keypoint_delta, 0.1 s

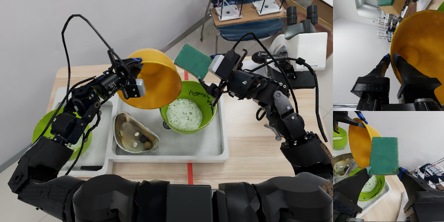R 59 515 377, -68 32 67, 55 -38 74, 55. L -125 505 407, 62 22 75, 2 95 -30, 5. Camera 864, -8 90 43, 100 9 0

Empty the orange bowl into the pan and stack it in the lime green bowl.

R503516506520472535475503472 L498497501510503488515512483
